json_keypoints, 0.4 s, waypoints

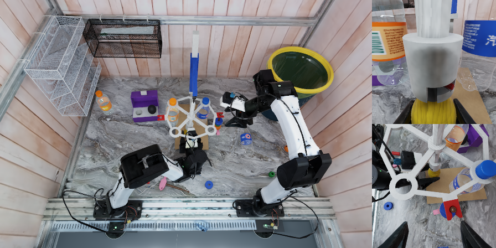R 297 -154 268, 7 67 -74, 99 -11 0, 61. L 314 1 106, 99 12 -7, 12 -99 -5, 44. Camera -130 20 947, 50 -1 -86, -1 -100 1
{"right": {"points": [288.5, -234.1, 356.5, 256.6, -149.4, 267.8, 337.5, -158.2, 267.7]}, "left": {"points": [195.4, -14.0, 113.9, 318.1, -31.0, 104.1, 310.4, 32.5, 107.5]}}

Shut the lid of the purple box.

{"right": {"points": [288.9, -244.0, 348.4, 248.5, -158.2, 257.2, 354.0, -180.2, 253.6]}, "left": {"points": [170.5, -15.9, 112.6, 294.2, -41.3, 100.9, 284.3, 39.8, 106.2]}}
